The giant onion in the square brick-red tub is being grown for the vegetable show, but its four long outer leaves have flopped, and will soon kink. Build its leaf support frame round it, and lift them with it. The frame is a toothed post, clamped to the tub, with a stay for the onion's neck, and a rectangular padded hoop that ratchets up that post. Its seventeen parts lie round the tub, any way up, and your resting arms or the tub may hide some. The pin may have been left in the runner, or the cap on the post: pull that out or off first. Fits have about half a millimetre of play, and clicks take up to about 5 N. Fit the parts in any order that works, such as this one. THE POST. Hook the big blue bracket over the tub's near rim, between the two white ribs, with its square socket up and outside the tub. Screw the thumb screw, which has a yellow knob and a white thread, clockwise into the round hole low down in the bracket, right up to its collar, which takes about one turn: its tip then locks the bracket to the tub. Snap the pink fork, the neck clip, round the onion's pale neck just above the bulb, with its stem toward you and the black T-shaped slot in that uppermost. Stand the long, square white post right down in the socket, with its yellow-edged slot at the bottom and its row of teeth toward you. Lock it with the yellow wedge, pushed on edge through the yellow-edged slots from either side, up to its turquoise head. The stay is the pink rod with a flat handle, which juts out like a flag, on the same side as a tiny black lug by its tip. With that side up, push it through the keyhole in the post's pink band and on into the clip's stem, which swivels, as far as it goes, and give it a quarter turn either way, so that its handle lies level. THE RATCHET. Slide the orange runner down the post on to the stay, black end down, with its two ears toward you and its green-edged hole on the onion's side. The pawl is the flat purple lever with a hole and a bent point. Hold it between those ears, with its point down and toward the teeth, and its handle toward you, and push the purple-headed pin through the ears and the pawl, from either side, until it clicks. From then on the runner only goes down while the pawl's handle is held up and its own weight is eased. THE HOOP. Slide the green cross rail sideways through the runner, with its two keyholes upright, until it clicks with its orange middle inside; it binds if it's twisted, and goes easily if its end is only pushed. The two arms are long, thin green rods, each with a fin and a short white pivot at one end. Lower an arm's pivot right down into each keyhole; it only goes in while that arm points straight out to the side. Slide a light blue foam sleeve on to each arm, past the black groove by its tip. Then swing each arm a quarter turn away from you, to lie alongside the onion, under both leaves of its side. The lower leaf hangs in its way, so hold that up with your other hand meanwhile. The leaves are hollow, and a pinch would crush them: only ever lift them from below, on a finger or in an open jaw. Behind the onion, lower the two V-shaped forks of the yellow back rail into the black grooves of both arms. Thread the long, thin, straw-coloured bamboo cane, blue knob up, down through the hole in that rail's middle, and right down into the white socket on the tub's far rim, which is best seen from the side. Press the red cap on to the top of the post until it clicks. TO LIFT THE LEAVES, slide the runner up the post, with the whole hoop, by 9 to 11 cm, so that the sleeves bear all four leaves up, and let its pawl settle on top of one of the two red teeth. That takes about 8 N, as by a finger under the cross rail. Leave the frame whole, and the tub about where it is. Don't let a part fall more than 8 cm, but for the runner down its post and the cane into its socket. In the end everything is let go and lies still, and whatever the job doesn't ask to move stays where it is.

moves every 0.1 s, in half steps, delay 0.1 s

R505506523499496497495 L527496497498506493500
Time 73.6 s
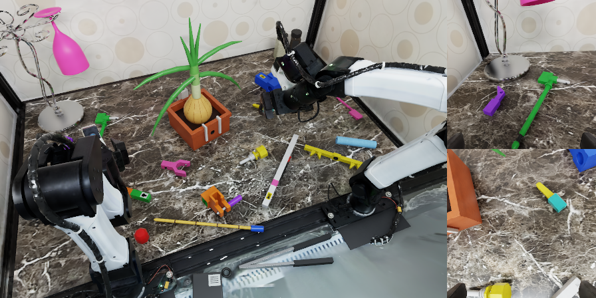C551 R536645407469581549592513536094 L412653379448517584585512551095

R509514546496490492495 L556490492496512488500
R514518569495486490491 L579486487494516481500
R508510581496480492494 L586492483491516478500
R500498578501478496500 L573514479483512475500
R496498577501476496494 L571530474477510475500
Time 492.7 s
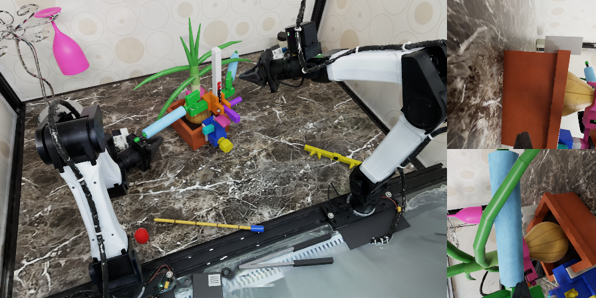C551 R512630424415542530540591485000 L453668399561518577511402515000

L510496491
L507498492
L504498495
hold
hold
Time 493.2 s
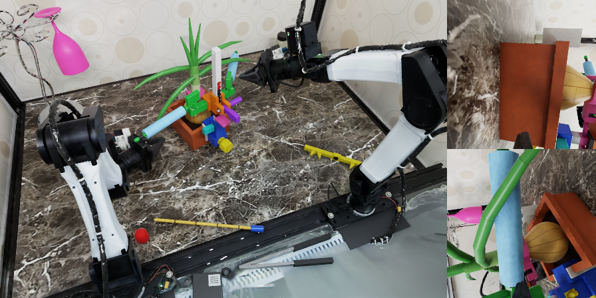C551 R512630424415542530540591485000 L455668398563518576511402514000

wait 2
R486502504
R474502508500498500500
R461500516
R452498523
R460490524
R464486519
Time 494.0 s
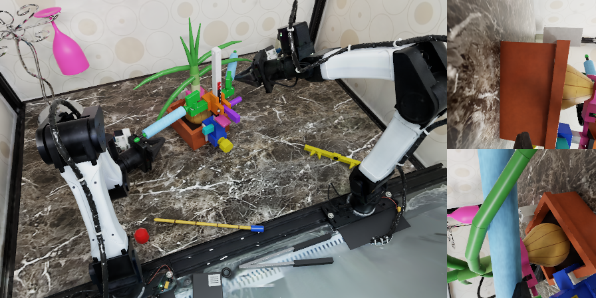C551 R507632426415544529542590485000 L455668398563518576511402514000

R466486513
R463486510
R465488509
R468490508
R471490509
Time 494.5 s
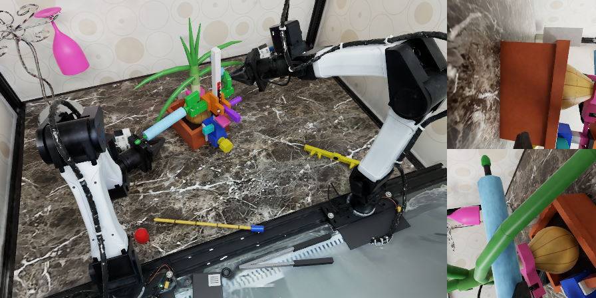C551 R503632426415544529542590486000 L455668398563518576511402514000

R472488507
R470488507
R475488506
R478488507
R485490507
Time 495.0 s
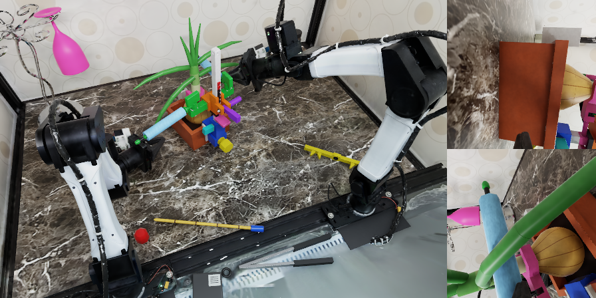C551 R501632426415544530542590486000 L455667398563517576511402514000

R485490507
R485490507
R485490507
R488492504
R491494501
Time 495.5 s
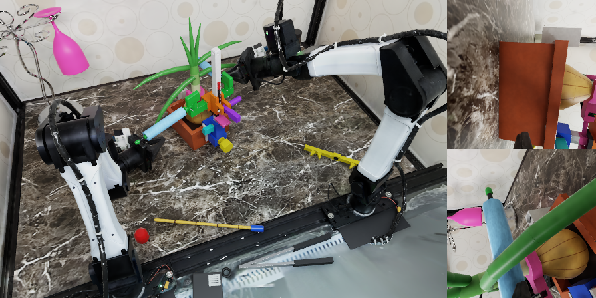C551 R500631427415543530540590486000 L455667398563517576511402514000

R496496501
hold
hold
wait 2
R507504509500504500500 L501486503502500501500
R516506520503510499500 L501470504
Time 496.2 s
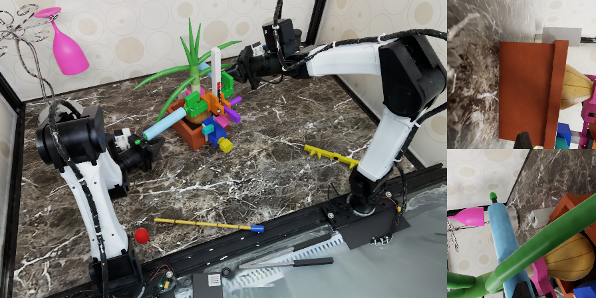C551 R499630427414542530540591486000 L455667398563518576511402514000

R514504520503510499500 L490458499
R514506515501508498500 L479454488
R530506517 L470450477
R547504523499502497500 L464446469
R544504520 L475466474496504501500
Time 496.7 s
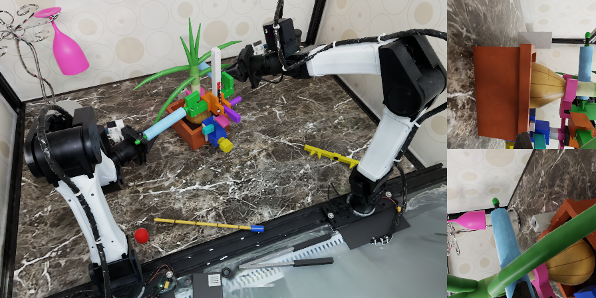C551 R501630430415542533539591485000 L451655397562515577511401511000

R546496501 L479464474496506501500
R543486481 L478462473492506499500
R548480472500494500500 L476450472494506500500
R558474457503492497500 L479432474498506499500
R560476443505490491500 L483430477496508499500
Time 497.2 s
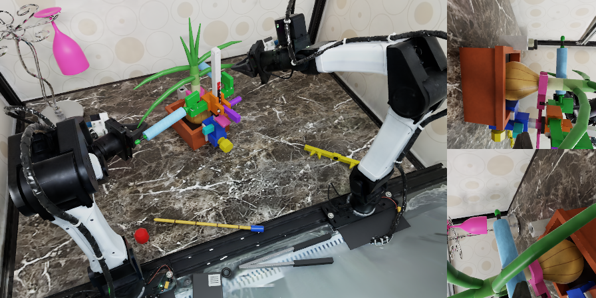C551 R510626430416541535539591486000 L445641392561516578512401511000

R556484437505490487500 L484436480494508498500
R534496427508488482500 L489432482494508498500
R515510421511488474500 L493428485495506496500
R508522429511490474500 L496440488495506496500
R502524427515492469500 L505438493497508497500
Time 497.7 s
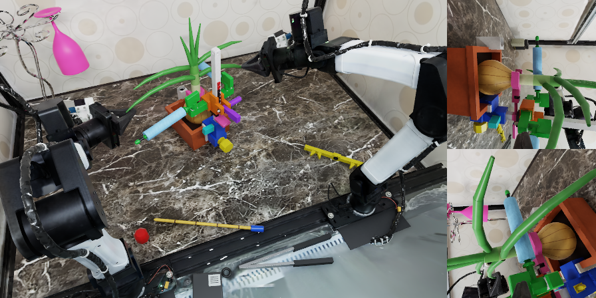C551 R512620420416544532545589496000 L443627390561517578512401511000

R508524433518496468500 L510438497495508496500
R510522429521498465500 L511444500497508497500
R512520430524498462500 L510452501499506497500
R512522428527498459500 L508472501
R514522429528500457500 L506486500
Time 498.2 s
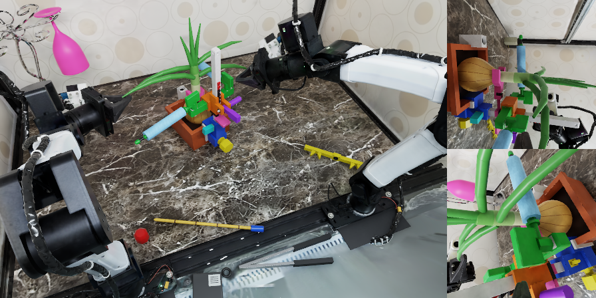C551 R508620405422553533559580512000 L443619390562517577511402513000

R517518427530500456500 L504488501
R519512428535502455500 L503486503
R519502434536504457500 L503484503
R520498443537504460500 L503484503
R519498452537506460500 L503486503
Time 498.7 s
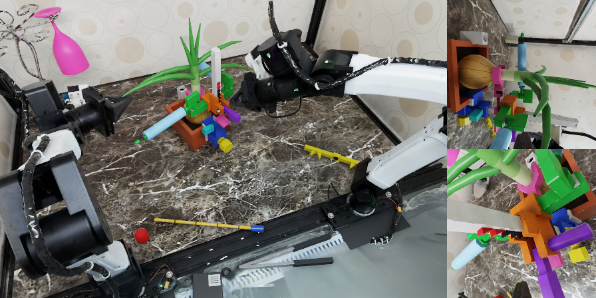C551 R504621386432563538573561530000 L443618390562518576511402514000

R518502455538506458500 L502490501
R497512459539506456500
R484524467539506454500
R493524489530508462500
R487524502528510467500
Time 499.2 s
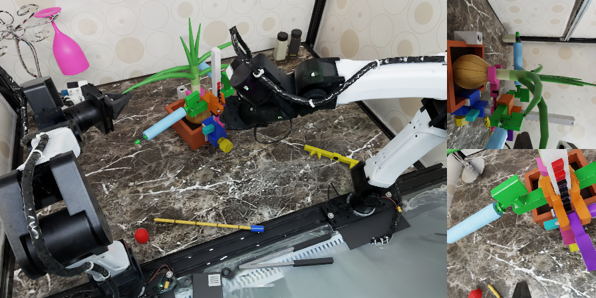C551 R496622372443567548581537545000 L444617390563517575511401513000

R475520506528508469500
R457520502529504472500
R449528499527502471500
R451528506527502471500
R456520510524502474500
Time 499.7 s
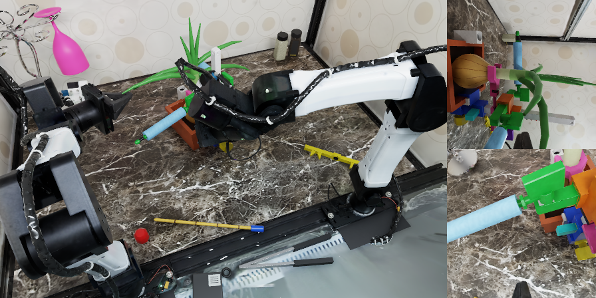C551 R484627371452567557586520548000 L444617390564517575511401513000

R464518511523500476500
R477516511521500478500
R483514511519500477500
R488512509516500478500
R503510510513502481500
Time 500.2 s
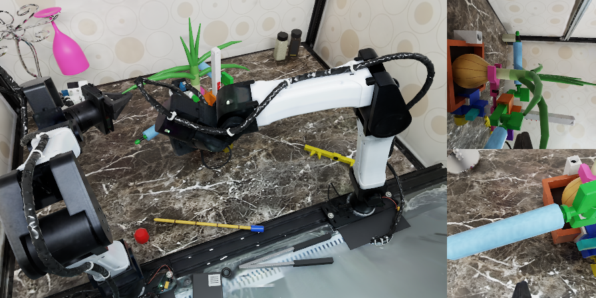C551 R473629370456565562586510550000 L444617390564517575511401513000

R510510514512502483500
R511508518512502485500
R505508521511502487500
R505510523509502486500
R504510525509504486500
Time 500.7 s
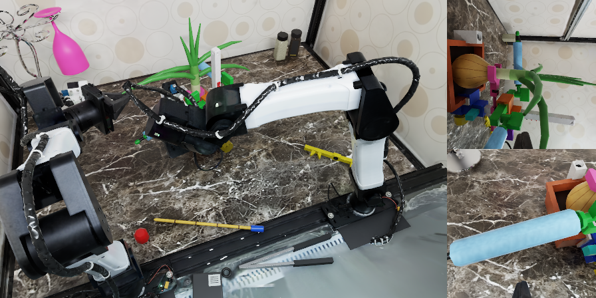C551 R470630370457565563585506552000 L444617390564517575511401513000

R503508527509504486500
R509508524508504488500
R517508525509504486500
R520508522508504488500
R520508522506504487500
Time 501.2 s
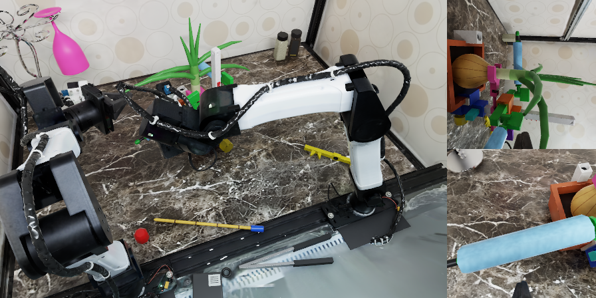C551 R468630371457564563585505552000 L444617390564517575511401513000

R520508522506504487500
R520508522506506487500
R517506519506504489500
R513506511505502493500
R509502505
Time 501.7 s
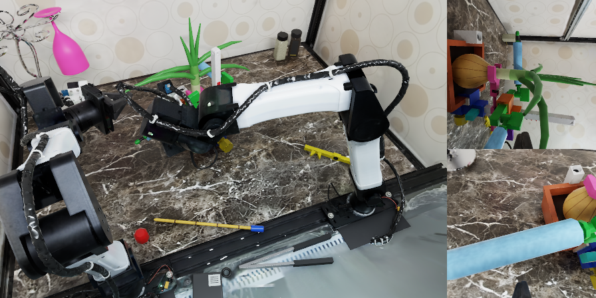C551 R470631373461564566586500551000 L444617390564517575511401513000

R506502502
R504502499
R504502499
R504502499
hold
hold
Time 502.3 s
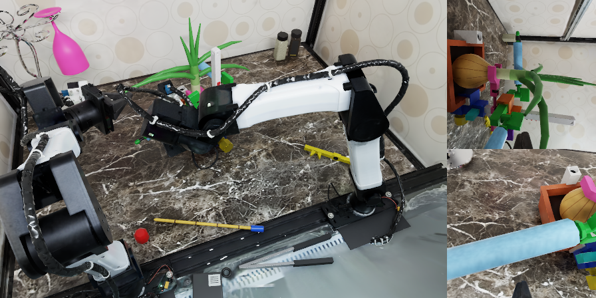C551 R471632373462565566586498551000 L444617390564517575511401513000

R500496500
R500494500
R500494500
R500494500
R498494499
R498494499
R498494499
R498494499
R498494499
R498494499
R498494499
R487492514
R476488527499500504500
R465488532
R457498525
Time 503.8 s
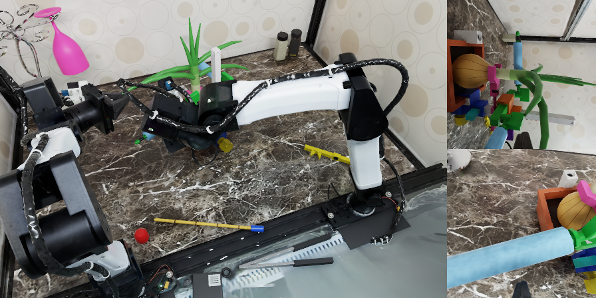C551 R469627378461563568587502549000 L444617390564517575511401513000

R448520520497496497500
R444536521496494492500
R447540530495494490500
R453536537497494490500
R459534539497494490500
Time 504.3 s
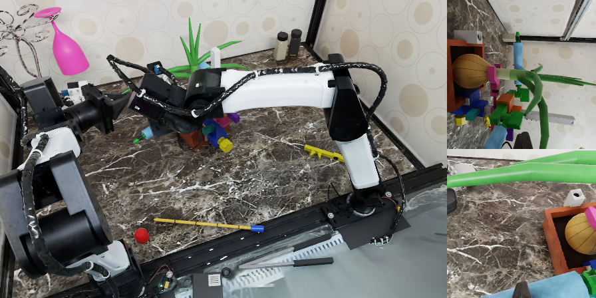C551 R461626385460562568588503548000 L444617390564517575511401513000

R465536534497494490500
R471536522497494490500
R477538517495494490500
R478536514494494492500
R480536514496494492500
